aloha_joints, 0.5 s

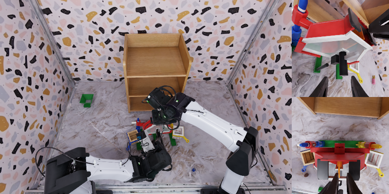R joints 52 103 103 -67 12 43, 294 -20 212, 38 8 -92, 12 -99 -4, 12. L joints -75 86 40 9 -49 -77, 220 -4 141, 88 -26 -39, 6 -76 65, 36. Camera -127 69 883, 64 -3 -77, -2 -100 2
[-1.303, 1.500, 0.703, 0.162, -0.850, -1.340, 0.40, 0.900, 1.794, 1.806, -1.177, 0.214, 0.751, 0.13]

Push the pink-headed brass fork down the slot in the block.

[-1.102, 1.086, 0.601, -0.323, -0.449, -0.853, 0.55, 0.681, 1.846, 2.015, -1.532, 0.103, 0.686, 0.27]
